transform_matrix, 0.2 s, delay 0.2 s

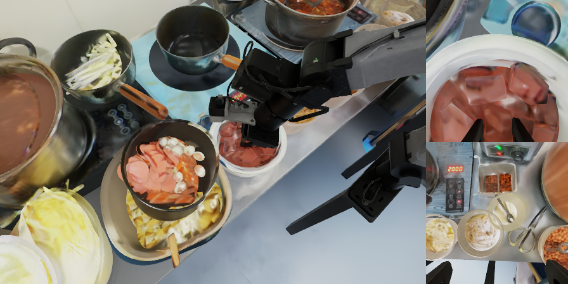R 267 -270 314, 46 2 -89, 2 -100 -1, 92. L 272 433 80, 26 23 -94, 67 -75 0, 30. Camera 111 665 591, 34 -29 -89, -64 -76 0
right matrix: 0.889 0.015 0.458 0.267 0.008 -1.000 0.019 -0.270 0.459 -0.013 -0.889 0.314; gripper: 0.092
left matrix: 0.702 0.665 0.255 0.272 0.624 -0.747 0.230 0.433 0.344 -0.002 -0.939 0.080; gripper: 0.030

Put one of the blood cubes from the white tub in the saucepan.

left matrix: 0.704 0.663 0.253 0.273 0.624 -0.749 0.224 0.435 0.338 0.000 -0.941 0.066; gripper: 0.029
